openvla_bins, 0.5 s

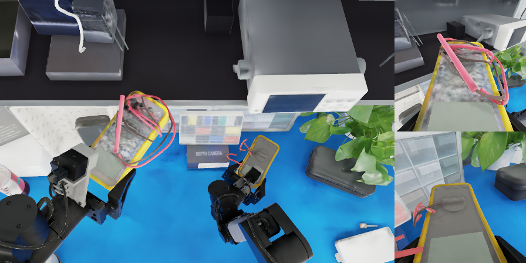R 171 129 1062, 57 -58 58, 77 62 -14, 86. L -151 55 591, 50 -64 58, 85 48 -20, 82. Camera 1082, 4 -43 -90

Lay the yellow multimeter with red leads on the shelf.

128 129 128 128 128 128 126 128 128 128 128 128 128 113
